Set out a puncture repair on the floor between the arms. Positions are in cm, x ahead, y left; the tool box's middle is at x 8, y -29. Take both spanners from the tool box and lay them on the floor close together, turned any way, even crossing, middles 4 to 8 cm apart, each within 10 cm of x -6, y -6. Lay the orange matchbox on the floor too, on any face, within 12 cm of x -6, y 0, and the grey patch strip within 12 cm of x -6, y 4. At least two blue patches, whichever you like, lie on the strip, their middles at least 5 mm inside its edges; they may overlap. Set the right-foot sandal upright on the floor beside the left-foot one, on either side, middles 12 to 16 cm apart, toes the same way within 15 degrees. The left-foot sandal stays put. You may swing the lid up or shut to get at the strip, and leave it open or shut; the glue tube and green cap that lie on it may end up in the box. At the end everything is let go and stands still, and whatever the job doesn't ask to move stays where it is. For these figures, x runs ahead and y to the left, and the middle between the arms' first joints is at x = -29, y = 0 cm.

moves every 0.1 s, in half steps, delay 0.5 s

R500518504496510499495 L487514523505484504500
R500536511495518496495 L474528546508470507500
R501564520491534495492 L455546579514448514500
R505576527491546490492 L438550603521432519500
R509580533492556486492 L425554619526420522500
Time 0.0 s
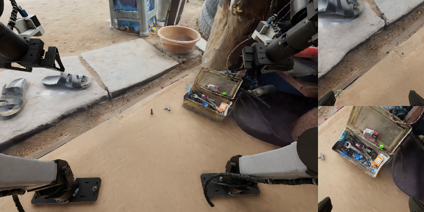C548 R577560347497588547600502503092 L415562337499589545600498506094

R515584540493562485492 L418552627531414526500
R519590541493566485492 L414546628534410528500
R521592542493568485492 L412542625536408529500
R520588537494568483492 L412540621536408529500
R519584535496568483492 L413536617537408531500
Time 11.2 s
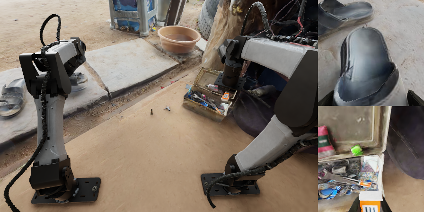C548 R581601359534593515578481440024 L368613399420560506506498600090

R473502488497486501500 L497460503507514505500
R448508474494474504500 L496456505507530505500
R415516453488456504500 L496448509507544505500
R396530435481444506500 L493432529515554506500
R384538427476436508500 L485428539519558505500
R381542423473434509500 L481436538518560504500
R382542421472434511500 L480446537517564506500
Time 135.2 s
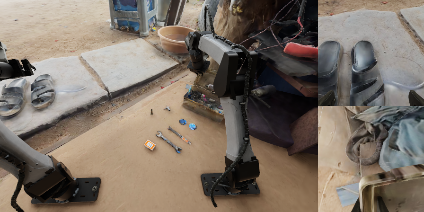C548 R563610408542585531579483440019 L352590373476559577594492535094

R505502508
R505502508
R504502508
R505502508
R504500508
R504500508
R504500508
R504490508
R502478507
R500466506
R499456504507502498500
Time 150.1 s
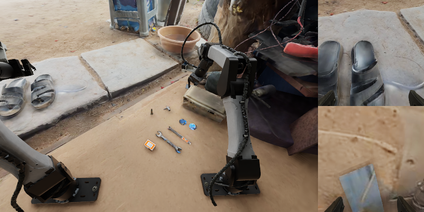C548 R556631408486598514564498577066 L352590373476559577594492535094

R481526495493498512500
R481526495493498512500
R481526495493498512500
R481526495493498512500
R481524495496498511500
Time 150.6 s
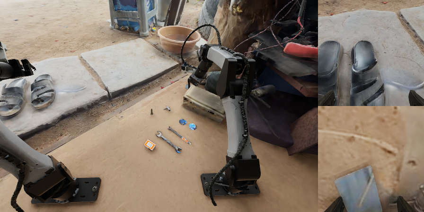C548 R556632408487598514564498577066 L352590373476559577594492535094

R482522496496498511500
R482522496496498509500
R483522494495498509500
R483522494495498507500
R483520494495498507500
R484520496497498507500
R484520496495498507500
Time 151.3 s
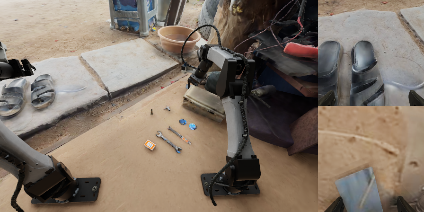C548 R556633408485598513564499576066 L352590373476559577594492535094

R484520496495498507500
R484520496497498507500
R484520496497498507500
R485520494497498507500
R486520492495498507500
R486520492495498507495
R486520492495498507495
R487520495496498505495
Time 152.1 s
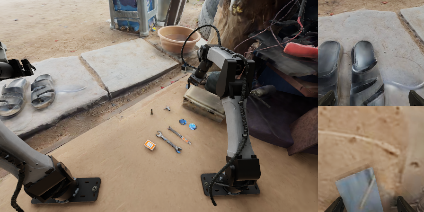C548 R556633408485598513564500576066 L352590373476559577594492535094

R487520495496498505495
R489520496497498503495
R491520496497498503495
R491520496499498504495
R491520496499498504495
R493520497497498503495
R493520495497498501495
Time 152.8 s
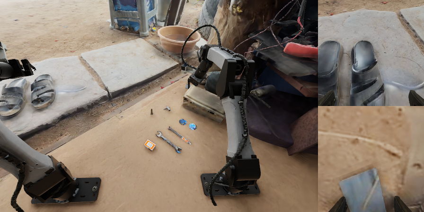C548 R555633408483598512564502577056 L352590373476559577594492535094

R493520495497498501495
R494520498497498501495
R494520498497498501495
R496520499497498501495
R496520499497498501495
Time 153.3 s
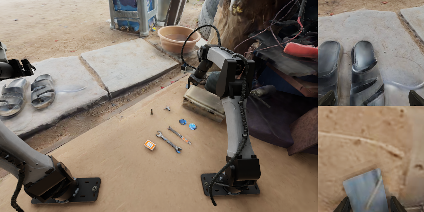C548 R555633408482598512564502577048 L352590373476559577594492535094

R496520499497498501495
R496520500500498500508
R496520500
R496520500
R496520499
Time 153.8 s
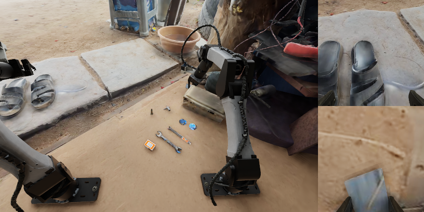C548 R554633407482598511564503577045 L352590373476559577594492535094

R496520499
R496520499
R496520499
R496520499
R496520499
R496520499
R496520499
R496520499
R497520497
R494506498499498502500
R494492498
R494482498500498504500
R493470502502498505500
R492474504504498506500
R493478506505500504508
R495482507505500504500
R495482507505498504500
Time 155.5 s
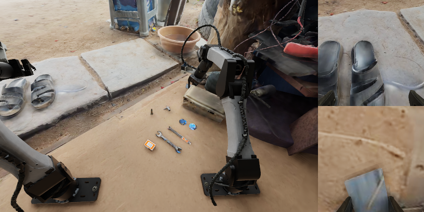C548 R554632407482598511564503577043 L352590373476559577594492535094

R488470510509500505500
R482458514512500509508
R476446519517500511500
R471436521519500511500
R469426520521500512508
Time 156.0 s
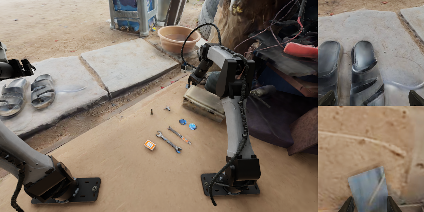C548 R554631407481598510564504577041 L352590373476559577594492535094

R469412520525500514500
R461396518527502514500
R456384514525502514500
R447378510525502514508
R443378504524500515500
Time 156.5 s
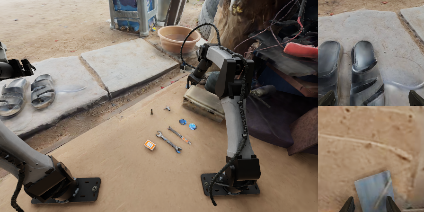C548 R551631406478597510564506577039 L352590373476559577594492535094

R448382502522500515500
R458388499520502514508
R476430502515502510500
R487466506514502508500
R495476507512502507500
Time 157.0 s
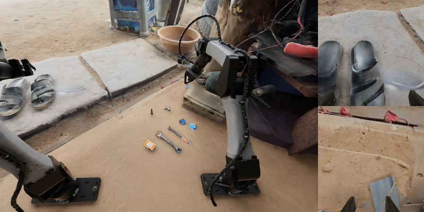C548 R543620406473595516563505577037 L352590373476559577594492535094

R496472511515502506500
R495452519519502507500
R495446519519502505508
R496442518519500505500
R496442518519500505500
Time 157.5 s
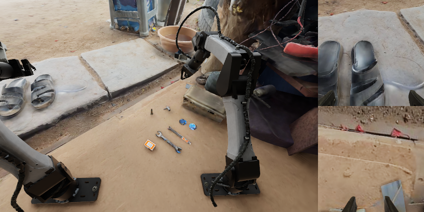C548 R538617404471594517563506577035 L352590373476559577594492535094

R496444516518500504508
R496444516518500504500
R497444514517500506500
R497444514517500506500
R494444515518500504500
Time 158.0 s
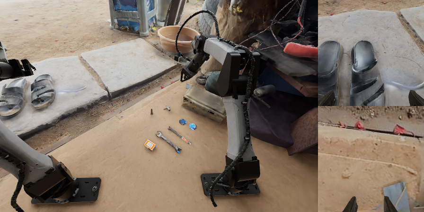C548 R538618404470594517564506577034 L352590373476559577594492535094

R497444514518500504500
R497444514518500504500
R500500500500500500500
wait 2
R500494504
R500492506
R500492506
R500492506
R515498510503500497514
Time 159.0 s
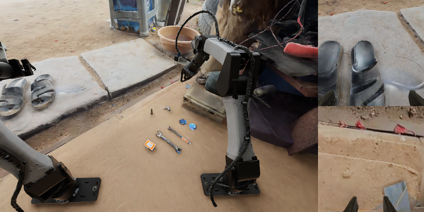C548 R538618404471594516564507577032 L352590373476559577594492535094

R531504514504500495509
R545508517503500493515
R556510521504498491510
R566506525504498489519
R566506523505498487512
R558508517504498489511
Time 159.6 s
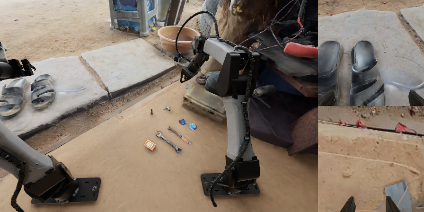C548 R538619403471594515564508577044 L352590373476559577594492535094

R548510514504496491505
R539510515505496493500
R534512517507498494500
R526504516506498496500
R525502514506498496500
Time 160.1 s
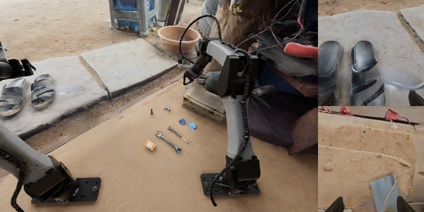C548 R548624406475596514564505577068 L352590373476559577594492535094

R526504510504500495500
R524502509504500495500
R525502507504500495500
R525502507504500495500
R525502507504500495500
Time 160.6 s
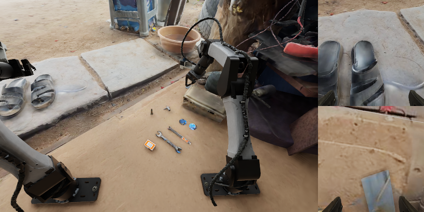C548 R550625407475596514563505577070 L352590373476559577594492535094

R525502507504500495500
R525502507504500495500
R524502505
R518502503
hold
R489494502
R485494501
R485494501
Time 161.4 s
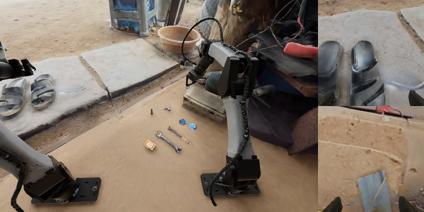C548 R553626408477596515563503577070 L352590373476559577594492535094

R485494501
R485494501
R485494501
R489494502
R489494502
R489494500
R491494501
R491494501
R490492503
R490492503
R488500504500500500500
R484508503
R482514504499500497500
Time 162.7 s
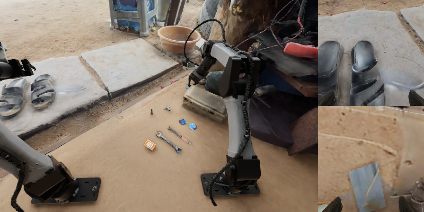C548 R555627408478597515564503577070 L352590373476559577594492535094

R483520504
R488526504
R489530502
R490532498
R489534496
R489534494
R488534491494500500500
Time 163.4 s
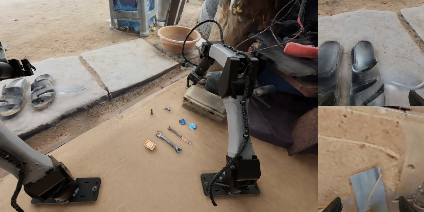C548 R553628409479597515563501578070 L352590373476559577594492535094

R487528489493500502500
R487522489493500502500
R487518489493500502500
R487516489493500502500
R487516489493500502500
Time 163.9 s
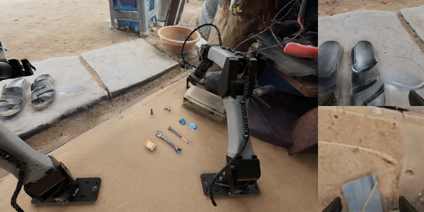C548 R554632410480596518563499577070 L352590373476559577594492535094

R487514489493500502500
R487514489493500502500
R487514489493500502500
R487514489493500502500
R487514489493500502500
R486514491493500502500
R486514491493500502500
R486514491493500502500
R486514491493500502500
R486514491493500502500
R489514489495500502500
R489514489
R489514489
R491514490
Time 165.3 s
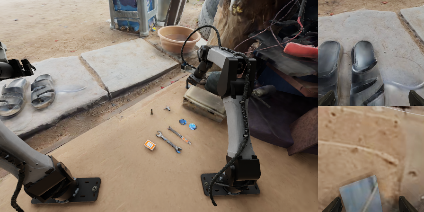C548 R554633410480597517563499577070 L352590373476559577594492535094

R489514489
R491514490
R491514490
R491514490495500502495
R491512490495500502495
R491512490496500500495
R496512492496500500495
R496512492496498500495
R500512496497498501495
R501512496498498499495
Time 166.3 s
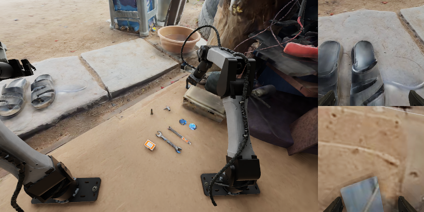C548 R553633410480597516564500577065 L352590373476559577594492535094

R501512496498498499495
R503512497498500499495
R505512498498500499495
R505512498498500499495
R507510498498500499495
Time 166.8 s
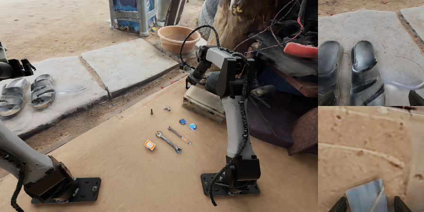C548 R552633409480597515564501577056 L352590373476559577594492535094

R508512501500500500495
R508512501501500498495
R510512502501500498495
R511510500501500498495
R511512500499500497495
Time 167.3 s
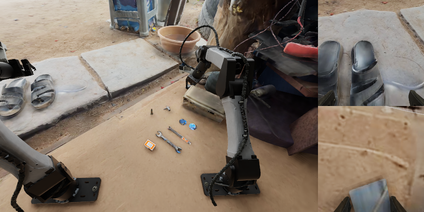C548 R551633408479597514564502577047 L352590373476559577594492535094

R511512500499500497508
R511510500
R510510502
R510510502
R509510504
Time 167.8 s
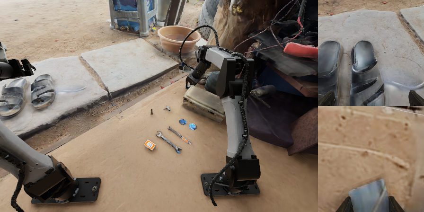C548 R551633408479597514564502577046 L352590373476559577594492535094

R509510504
R509510504
R509510504
R509510504
R509510504
R509510504
R509510504
R509510504
R507496505503500499500
R502482505504500501500
R499470508
R496458509505500504500
R498458510506500502500
R505460510507500503500
R507464511507502503500
R508466512507502503500
R503456510509502504500
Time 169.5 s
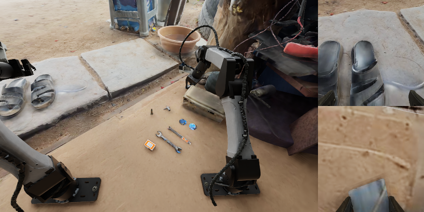C548 R550633408479597513563503577046 L352590373476559577594492535094

R498448510511502504500
R495438509513502505500
R490428509512502507500
R486420508514502508500
R481410506516500508500
R474400505518500509500
R473394505520500510500
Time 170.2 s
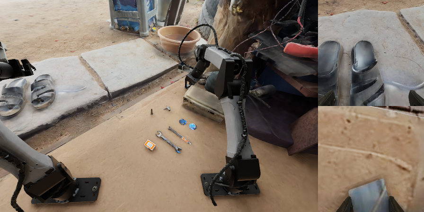C548 R549632408479597513563503577045 L352590373476559577594492535094

R470392501519500511500
R471394502520502510500
R477396504520504510500
R479396505520504510500
R479396505522502510500
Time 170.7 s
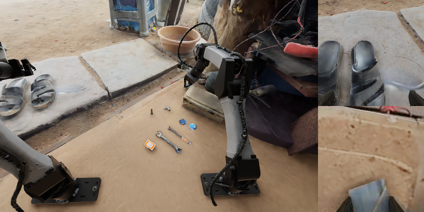C548 R546629407478596514563503577045 L352590373476559577594492535094

R477396504522502510500
R480398503522502510500
R478398507522502510500
R489410511520504510500
R500420513519504507500
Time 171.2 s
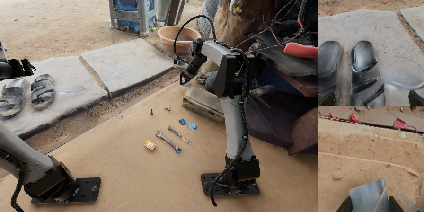C548 R538621404474595515563504578045 L352590373476559577594492535094

R509426516519504507500
R511426517519502507500
R511426517519502505500
R511426517519502505500
R511426517519502505500
